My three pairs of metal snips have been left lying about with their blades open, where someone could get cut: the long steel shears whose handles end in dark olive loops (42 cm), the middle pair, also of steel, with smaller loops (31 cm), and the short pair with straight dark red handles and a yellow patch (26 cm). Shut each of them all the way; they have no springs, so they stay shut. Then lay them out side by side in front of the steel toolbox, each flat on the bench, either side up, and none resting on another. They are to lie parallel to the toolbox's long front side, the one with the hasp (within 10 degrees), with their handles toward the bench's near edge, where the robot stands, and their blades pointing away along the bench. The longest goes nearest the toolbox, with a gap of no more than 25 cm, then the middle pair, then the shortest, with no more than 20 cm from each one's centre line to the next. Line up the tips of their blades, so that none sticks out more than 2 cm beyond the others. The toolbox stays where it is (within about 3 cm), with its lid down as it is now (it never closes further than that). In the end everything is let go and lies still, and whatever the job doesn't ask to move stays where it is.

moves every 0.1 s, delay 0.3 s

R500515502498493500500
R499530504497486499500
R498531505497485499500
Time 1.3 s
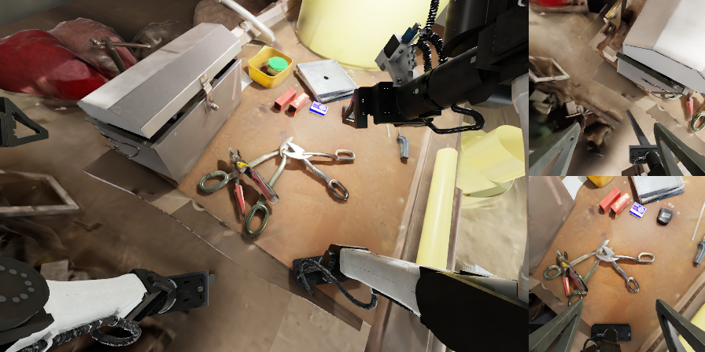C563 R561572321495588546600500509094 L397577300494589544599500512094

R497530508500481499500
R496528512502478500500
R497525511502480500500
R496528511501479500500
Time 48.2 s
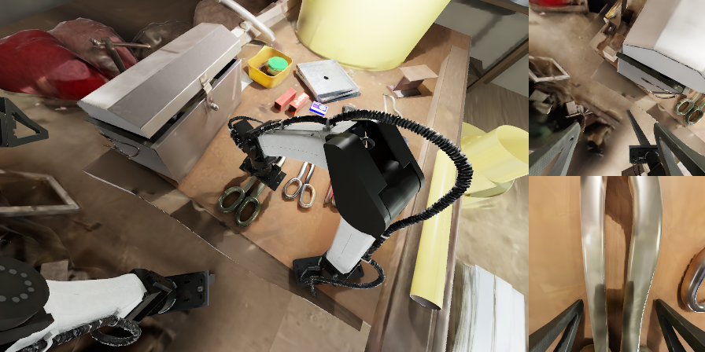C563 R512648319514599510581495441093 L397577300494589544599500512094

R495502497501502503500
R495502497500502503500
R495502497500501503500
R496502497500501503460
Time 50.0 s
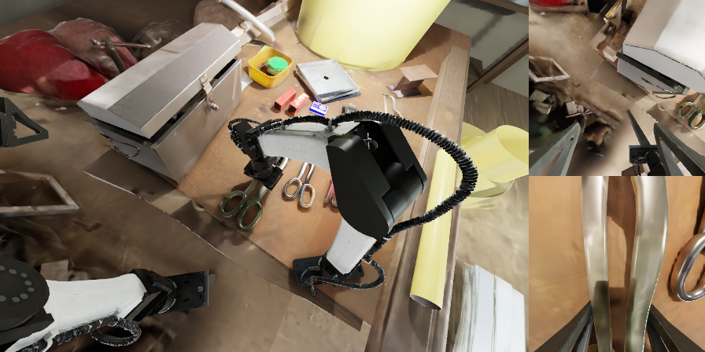C563 R514646316515599505580490441061 L397577300494589544599500512094

R488459515509501507490
R489462515509501506490
R492467512508500506490
R494475509507500505490
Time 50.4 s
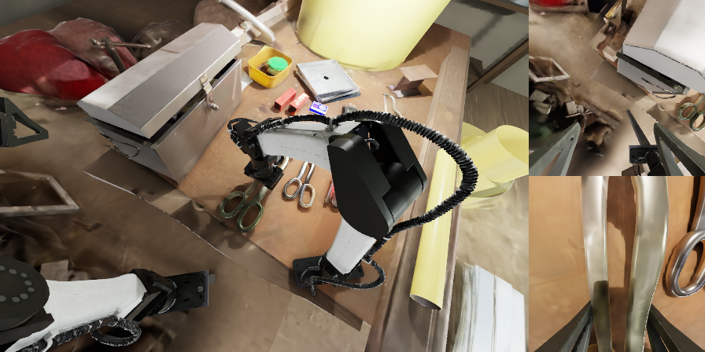C563 R513645315516599503580489441061 L397577300494589544599500512094

R497485506505500503490
R499495503
R499500503
R499501504
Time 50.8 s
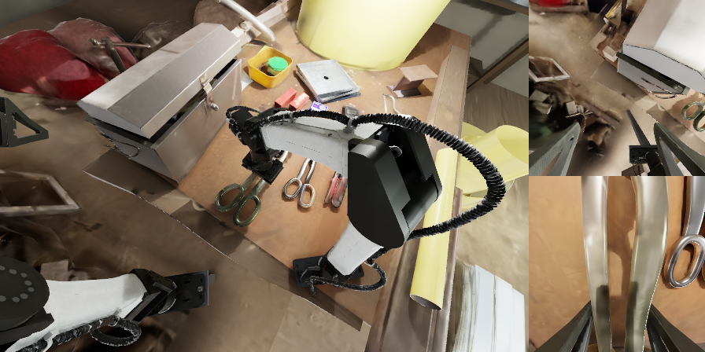C563 R511637318511599509580497440061 L397577300494589544599500512094

R498501504
R498501504
R498501504
R499501504
R498501504
R499501504
R498501504
R499501503
R499501503
R499501502
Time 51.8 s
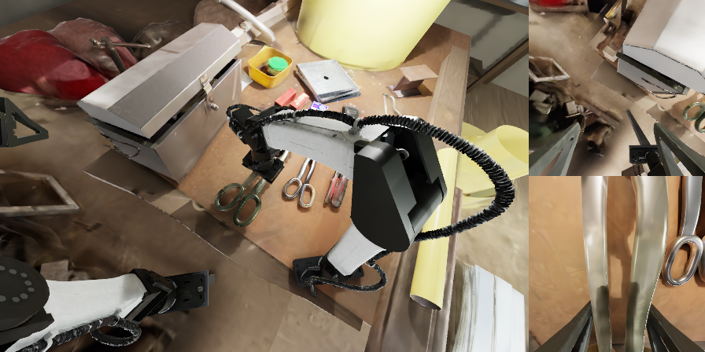C563 R511636318511599510580497440061 L397577300494589544599500512094

hold
hold
hold
R505503514500492500490
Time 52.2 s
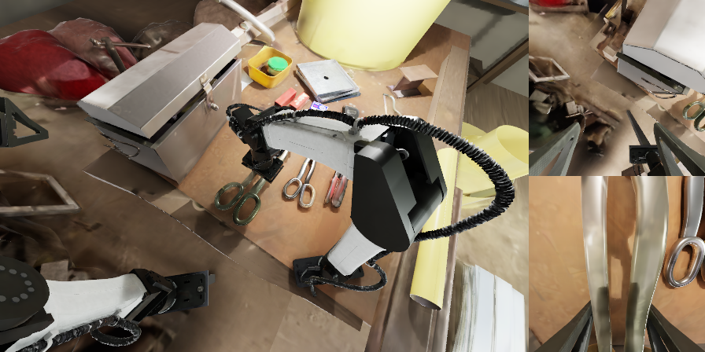C563 R511636319510599511580499440061 L397577300494589544599500512094

R508505525500486500490
R508505527499484499490
R506514525499485499490
R503522517498486499490
R501527510497486499490
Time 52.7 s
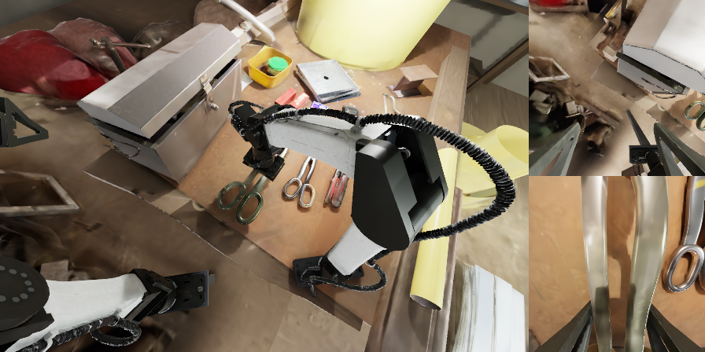C563 R512636322510599512583499444061 L397577300494589544599500512094

R501523505497490499490
R502522502497493500490
R503523499497496500490
R503525496496497500490
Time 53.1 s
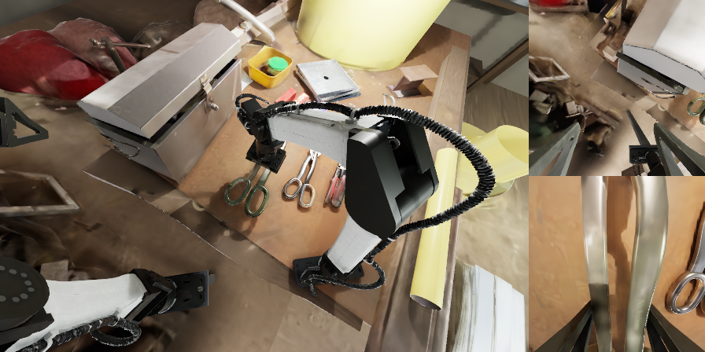C563 R514638328509599515589499453061 L397577300494589544599500512094

R505528494495497499490
R505528493495498499490
R505528493495498499490
R505526493495498499490
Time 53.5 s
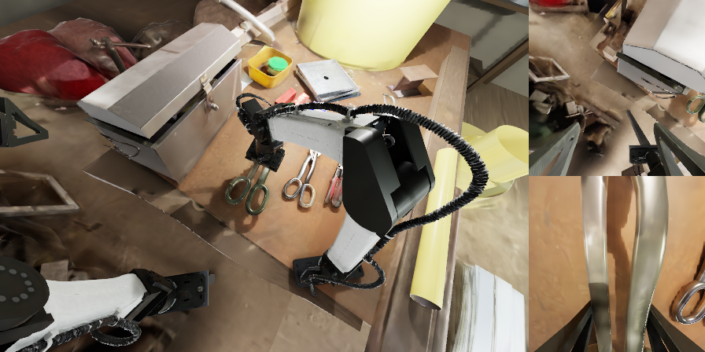C563 R513640330507598517590501456061 L397577300494589544599500512094

R505523494495498499490
R505521493495498499490
R505519493495498499490
R506518492495498499490
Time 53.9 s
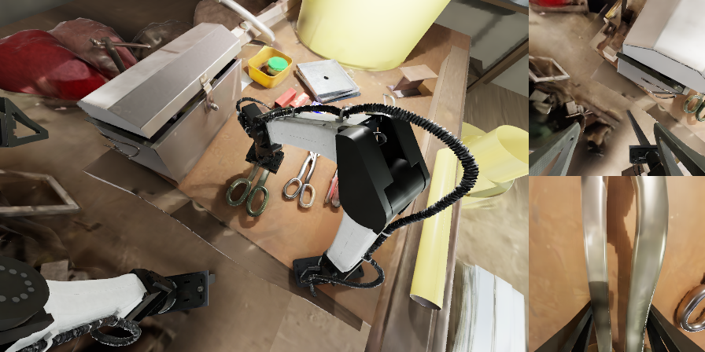C563 R513643330508598516590500456061 L397577300494589544599500512094

R506518492495498499490
R506518492495498499490
R505516492495499499490
R502510494496499500490
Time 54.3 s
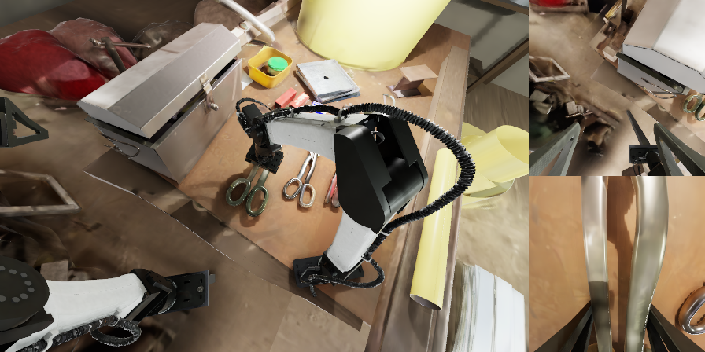C563 R513644330508598516590500457061 L397577300494589544599500512094

R499504497
hold
hold
hold
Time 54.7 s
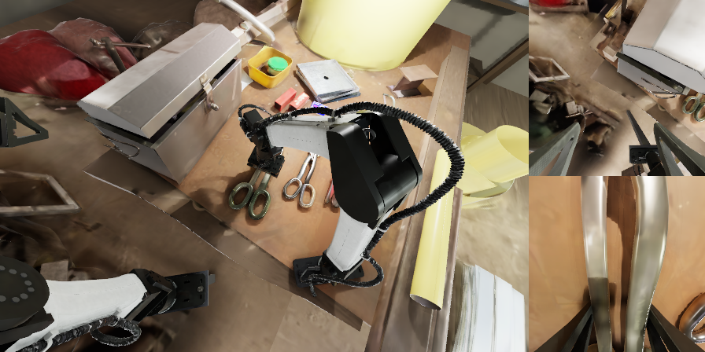C563 R515648328509599512590497457061 L397577300494589544599500512094

R501500498
R501500498
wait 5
R500497499500500500514
R500495499500500500507
R500491500500500500514
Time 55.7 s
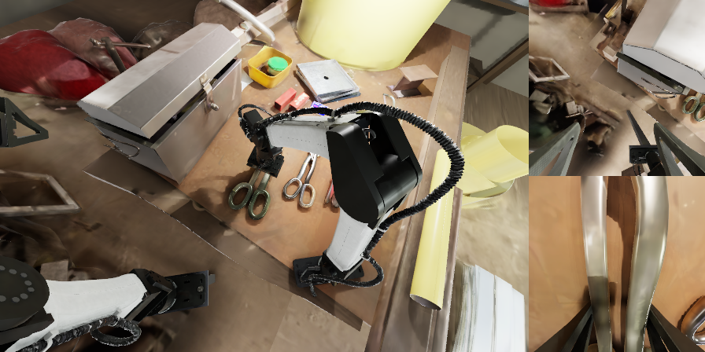C563 R514648328508599512591498458061 L397577300494589544599500512094

R500487500501500500505
R500479500500500500517
R500471499500500500514
R501454496501500499507
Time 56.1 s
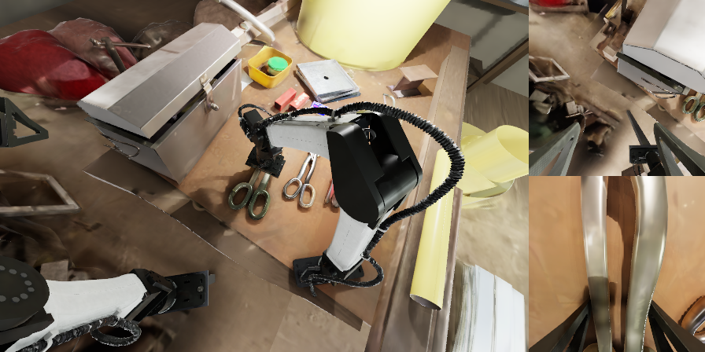C563 R514648328508599513591498458073 L397577300494589544599500512094

R503440490501499498500
R517434484502498496500
R531435480503497494500
R548446474502496492500
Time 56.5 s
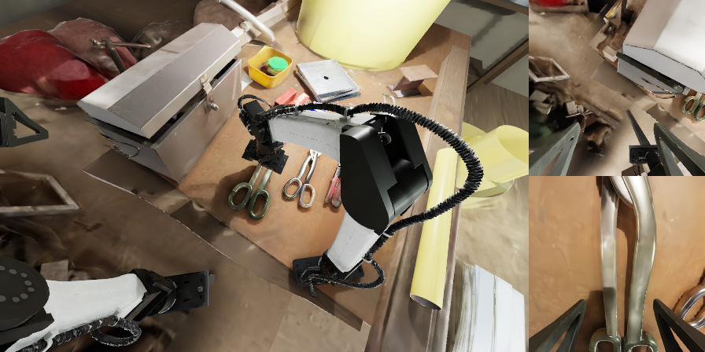C563 R513639330505599516591502458088 L397577300494589544599500512094

R557455475502496490500
R565463476502496490500
R567471473500495489500
R556480475499494489500
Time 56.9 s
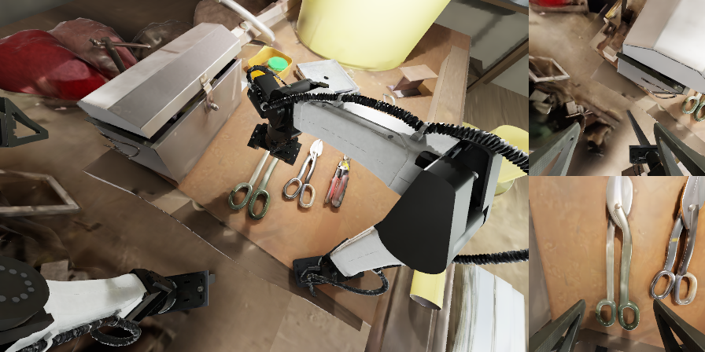C563 R519617327503597525591508460088 L397577300494589544599500512094

R545485478498494490500
R531494482496494491500
R524500485495495492500
R516504488495497493500
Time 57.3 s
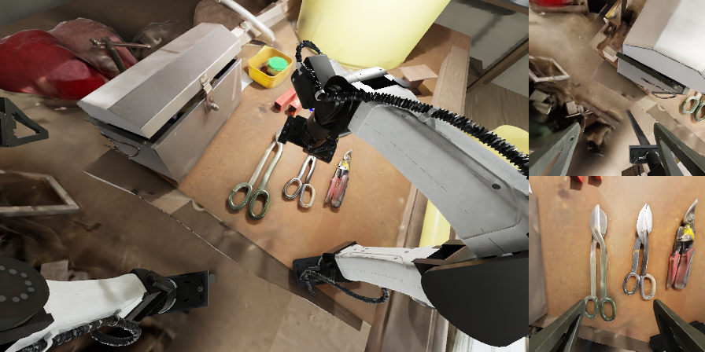C563 R536604323506594533592508462088 L397577300494589544599500512094

R511506490495498494500
R508506491496498495500
R507506492496499496500
R507506493497499496500
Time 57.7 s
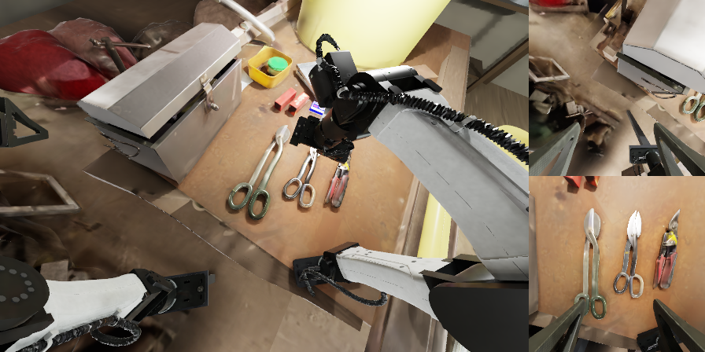C563 R542601320508594533594505465088 L397577300494589544599500512094

R507506492496500496500
R506505493497500496500
R504503496498500497500
R503502498
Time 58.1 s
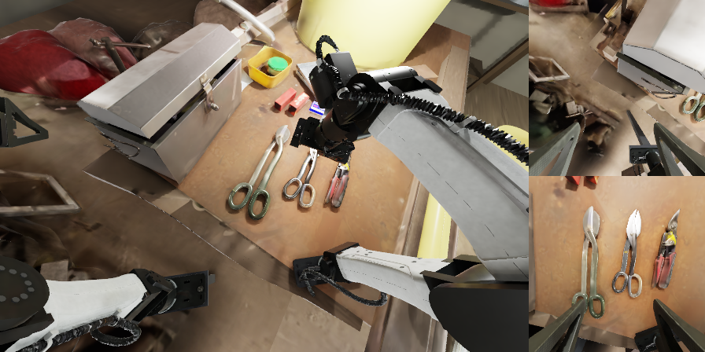C563 R542601320509594532594503466088 L397577300494589544599500512094

hold
hold
hold
hold
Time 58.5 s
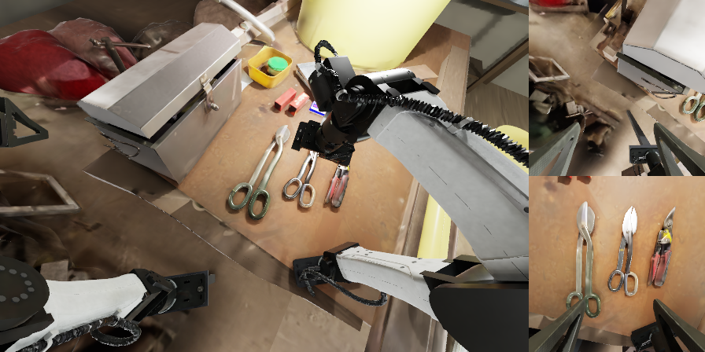C563 R544602318511595530594500466088 L397577300494589544599500512094

hold
hold
hold
hold
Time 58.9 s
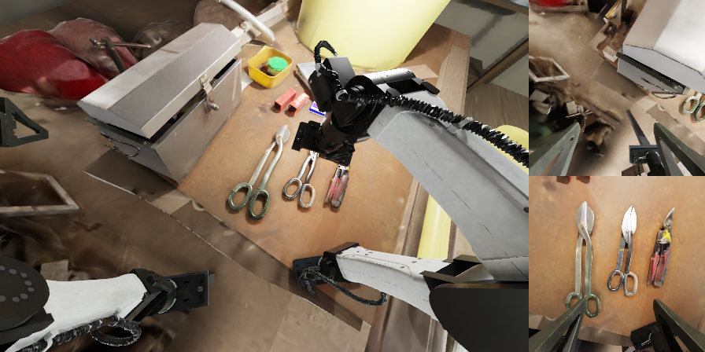C563 R544602318512595530594499466088 L397577300494589544599500512094

hold
hold
hold
hold
